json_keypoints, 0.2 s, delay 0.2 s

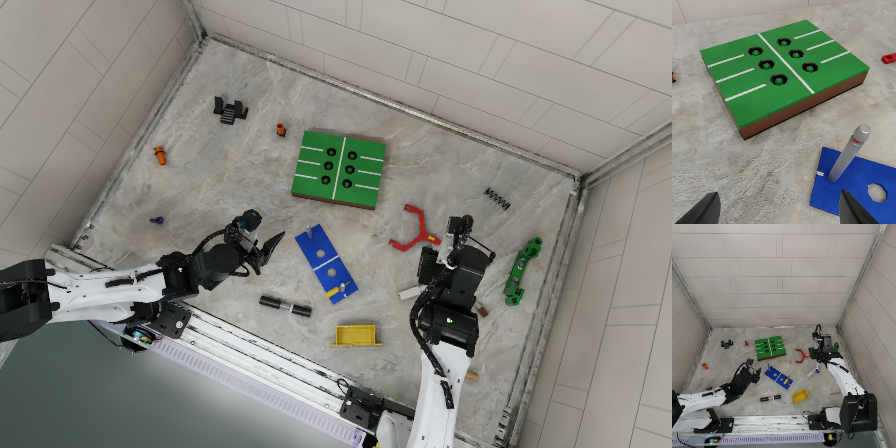R 368 -275 187, 68 7 -73, -21 97 -10, 63. L 282 100 125, 86 -27 -43, -30 -95 0, 64. Camera 128 -128 1012, 24 10 -97, 40 -92 0
{"right": {"points": [286.4, -283.3, 274.0, 377.1, -315.3, 191.0, 359.8, -234.5, 182.5]}, "left": {"points": [178.8, 133.1, 176.5, 269.4, 60.3, 125.0, 294.8, 140.0, 125.0]}}

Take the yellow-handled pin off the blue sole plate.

{"right": {"points": [239.7, -282.0, 344.4, 313.6, -293.8, 244.8, 292.4, -230.1, 244.1]}, "left": {"points": [73.0, 102.8, 177.9, 162.5, 26.9, 136.3, 189.7, 88.0, 137.1]}}
